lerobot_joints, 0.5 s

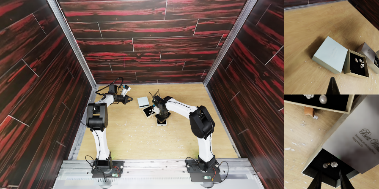R joints 36 118 89 -62 0 -2, 308 -77 45, -2 -1 -100, 61 -79 0, 31. L joints -1 122 86 -23 54 23, 481 164 101, 30 -81 -51, -73 -54 43, 0. Camera -112 61 892, 63 1 -78, -1 -100 -3
{"right_j1.pos": 36.0, "right_j2.pos": 118.1, "right_j3.pos": 89.0, "right_j4.pos": -61.8, "right_j5.pos": -0.2, "right_j6.pos": -1.8, "right_grip.pos": 33, "left_j1.pos": -1.0, "left_j2.pos": 121.8, "left_j3.pos": 85.9, "left_j4.pos": -22.7, "left_j5.pos": 53.9, "left_j6.pos": 22.9, "left_grip.pos": 0}

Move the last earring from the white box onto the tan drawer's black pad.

{"right_j1.pos": 36.0, "right_j2.pos": 119.3, "right_j3.pos": 88.0, "right_j4.pos": -59.3, "right_j5.pos": -0.2, "right_j6.pos": -1.3, "right_grip.pos": 34, "left_j1.pos": -1.0, "left_j2.pos": 121.8, "left_j3.pos": 85.9, "left_j4.pos": -22.7, "left_j5.pos": 53.9, "left_j6.pos": 22.9, "left_grip.pos": 0}
